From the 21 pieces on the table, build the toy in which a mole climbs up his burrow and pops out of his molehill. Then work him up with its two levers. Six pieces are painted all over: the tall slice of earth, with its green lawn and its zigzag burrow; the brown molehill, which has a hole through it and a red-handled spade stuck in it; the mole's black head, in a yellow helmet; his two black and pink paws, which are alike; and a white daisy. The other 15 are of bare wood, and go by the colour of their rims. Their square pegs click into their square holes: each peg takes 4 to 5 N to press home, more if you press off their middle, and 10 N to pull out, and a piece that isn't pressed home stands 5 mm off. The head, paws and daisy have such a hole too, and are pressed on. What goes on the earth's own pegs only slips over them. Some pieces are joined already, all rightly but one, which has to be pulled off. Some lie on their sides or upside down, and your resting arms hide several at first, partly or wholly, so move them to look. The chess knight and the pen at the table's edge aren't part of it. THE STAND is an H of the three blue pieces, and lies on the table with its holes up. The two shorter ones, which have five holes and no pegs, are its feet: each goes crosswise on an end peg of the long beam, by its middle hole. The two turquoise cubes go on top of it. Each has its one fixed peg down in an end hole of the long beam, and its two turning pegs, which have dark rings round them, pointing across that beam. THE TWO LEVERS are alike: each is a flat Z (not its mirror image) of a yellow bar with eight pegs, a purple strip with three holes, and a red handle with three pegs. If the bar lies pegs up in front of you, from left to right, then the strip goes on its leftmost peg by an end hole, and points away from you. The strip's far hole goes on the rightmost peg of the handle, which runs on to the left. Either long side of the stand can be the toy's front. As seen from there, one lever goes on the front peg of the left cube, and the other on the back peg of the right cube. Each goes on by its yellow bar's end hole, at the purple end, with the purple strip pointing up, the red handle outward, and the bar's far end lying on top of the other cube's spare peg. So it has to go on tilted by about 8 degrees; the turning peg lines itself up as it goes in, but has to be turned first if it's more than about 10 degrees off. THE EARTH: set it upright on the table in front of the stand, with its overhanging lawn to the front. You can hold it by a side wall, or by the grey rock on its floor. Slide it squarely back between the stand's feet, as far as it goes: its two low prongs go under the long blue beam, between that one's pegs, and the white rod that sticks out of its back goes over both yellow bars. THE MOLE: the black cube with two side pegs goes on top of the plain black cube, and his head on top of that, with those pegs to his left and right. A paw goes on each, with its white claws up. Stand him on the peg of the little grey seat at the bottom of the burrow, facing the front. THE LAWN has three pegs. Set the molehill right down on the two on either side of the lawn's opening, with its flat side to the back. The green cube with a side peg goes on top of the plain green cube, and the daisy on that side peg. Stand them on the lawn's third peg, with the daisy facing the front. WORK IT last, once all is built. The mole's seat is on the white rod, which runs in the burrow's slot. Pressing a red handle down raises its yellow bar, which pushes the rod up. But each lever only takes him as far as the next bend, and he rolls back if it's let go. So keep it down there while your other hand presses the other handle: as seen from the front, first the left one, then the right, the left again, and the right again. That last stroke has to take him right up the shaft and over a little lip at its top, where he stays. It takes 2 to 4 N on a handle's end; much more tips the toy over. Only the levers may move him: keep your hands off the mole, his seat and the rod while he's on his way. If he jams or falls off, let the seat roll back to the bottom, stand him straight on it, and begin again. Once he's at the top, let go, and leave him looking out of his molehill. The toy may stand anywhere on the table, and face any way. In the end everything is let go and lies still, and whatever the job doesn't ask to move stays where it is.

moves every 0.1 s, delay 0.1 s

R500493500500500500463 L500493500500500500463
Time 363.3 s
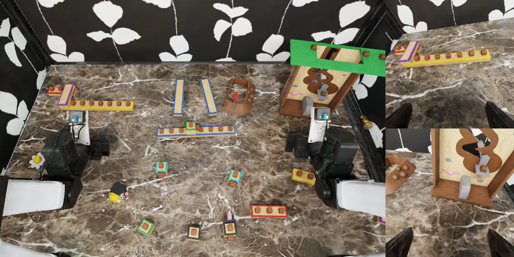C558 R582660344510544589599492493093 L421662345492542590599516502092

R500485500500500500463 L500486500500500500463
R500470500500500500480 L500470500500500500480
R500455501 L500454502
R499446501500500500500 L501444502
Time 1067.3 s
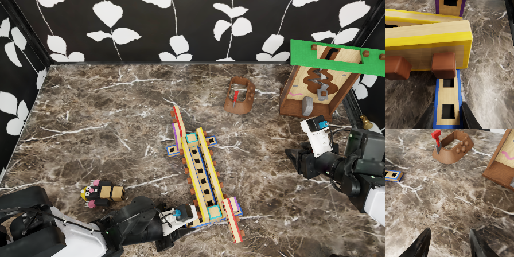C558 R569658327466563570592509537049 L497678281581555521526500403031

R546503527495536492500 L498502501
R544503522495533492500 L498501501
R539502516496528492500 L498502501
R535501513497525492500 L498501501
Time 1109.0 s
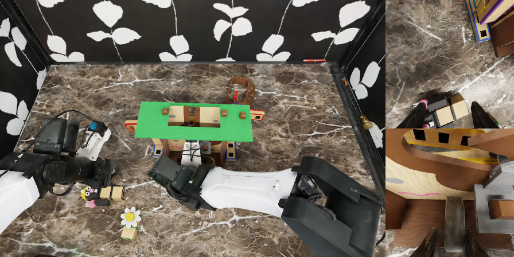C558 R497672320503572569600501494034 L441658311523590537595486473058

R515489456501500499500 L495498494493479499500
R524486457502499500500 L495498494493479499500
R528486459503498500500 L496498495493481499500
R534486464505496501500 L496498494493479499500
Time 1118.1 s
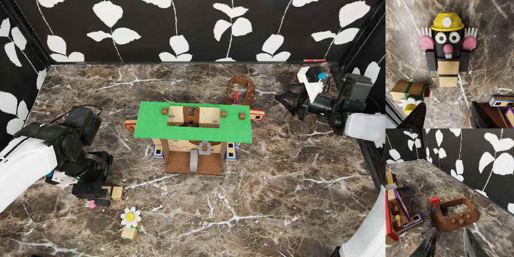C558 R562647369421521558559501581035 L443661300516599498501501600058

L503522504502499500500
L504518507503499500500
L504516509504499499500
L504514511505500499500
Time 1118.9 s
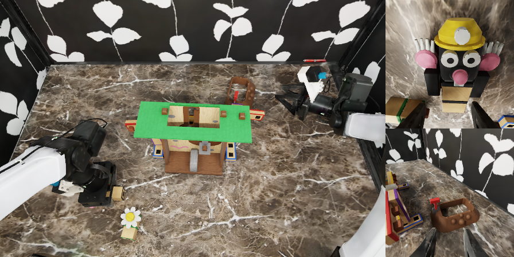C558 R562647369421521558559501581035 L442671298515599497498503600058

L505510506503501499500
L504507506503501499500
L505505507503501499500
L505504506
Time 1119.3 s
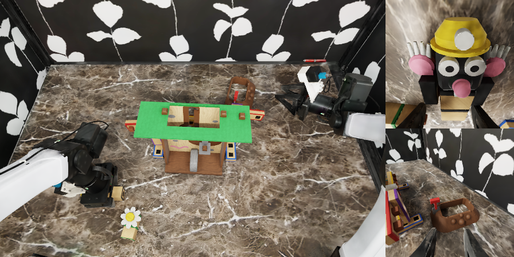C558 R562647369421521558559501581035 L443673299515599498498502600058

L504504505
L504503504
L504502504
L503502504
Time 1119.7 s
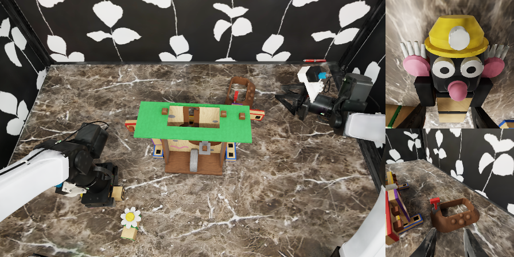C558 R562647369421521558559501581035 L443674299516599499498501600058

L503502504
L503502504
L503501503
L503501503
L503501503
L503501503
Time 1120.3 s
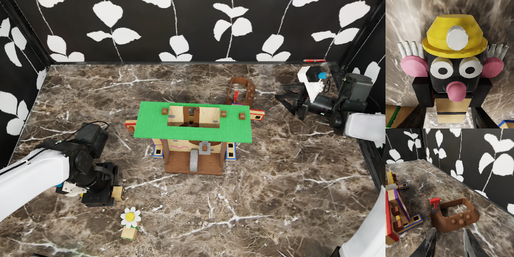C558 R562647369421521558559501581035 L443674299516599499499501600058

L503501502
L503501502
L503501502
L503500502
L503500502
L503500502
L503501502
L503501502
L502501502
L501500502
L501500502
L501500501
L502500502
L502500502
L501500502
L501500502
L502500502
L502500502
L502500502500500500460
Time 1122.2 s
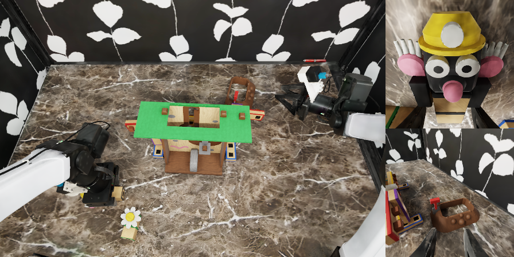C558 R562647369421521558559501581035 L443674300516599500499501600058

L504500502501500500460
L504500502501500500461
L503500502501500500469
L503500502501501499469
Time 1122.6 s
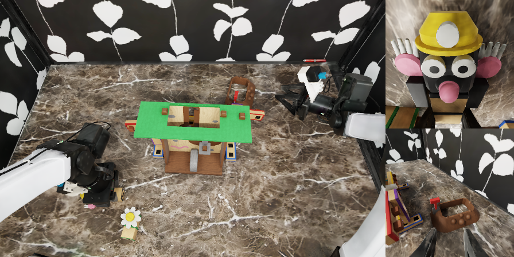C558 R562647369421521558559501581035 L443675300515599500499501600031

L503500502500501499469
L503491502
L503483502
L503468501502503500490
L502454503505506501490
L502453502510511503490
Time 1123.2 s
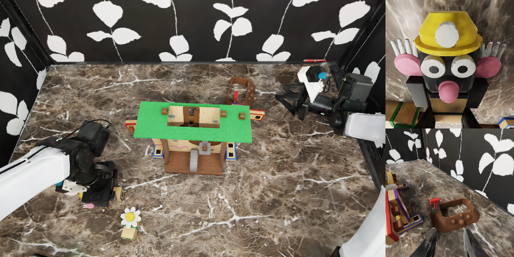C558 R562647369421521558559501581035 L444671300515599499499501600031

L500459499512516506490
L499469495513519509490
L499473496514521510490
L501474500516521511490
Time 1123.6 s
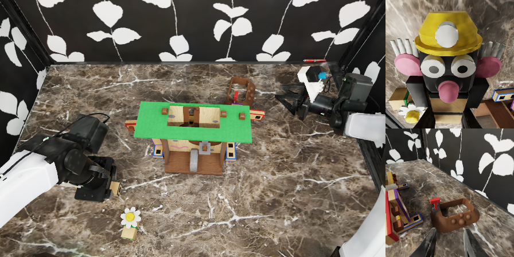C558 R562647369421521558559501581035 L445660299511599509513489599031

L503474501517521511490
L505476501517520511490
L506478501518519511490
L507479501518519511490
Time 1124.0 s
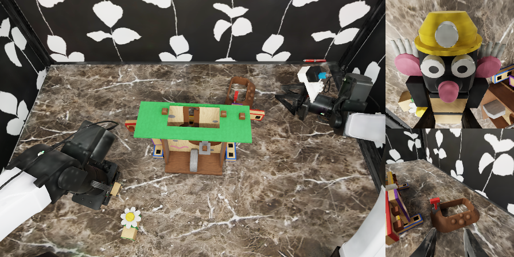C558 R562647369421521558559501581035 L447654297506597522535477591031

L509481500519518512490
L510483501519517512490
L512484501520517512490
L513485502521516512490
